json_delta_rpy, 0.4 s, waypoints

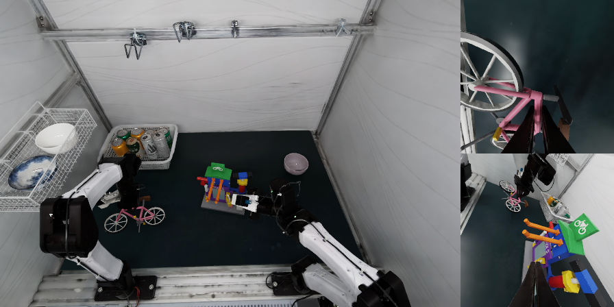R 227 -81 199, 39 85 -34, 86 -22 46, 0. L 262 328 89, -12 16 -98, 98 20 -8, 9. Camera -138 -58 879, 65 -1 -76, -2 -100 -1

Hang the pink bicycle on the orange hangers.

{"right": {"position": {"x": -0.1, "y": -0.1, "z": -0.3}, "rotation": {"roll": 0.0, "pitch": 0.1, "yaw": 0.0}}, "left": {"position": {"x": 0.7, "y": -3.5, "z": 5.4}, "rotation": {"roll": -0.1, "pitch": -1.1, "yaw": -0.8}, "grip": 0.00}}
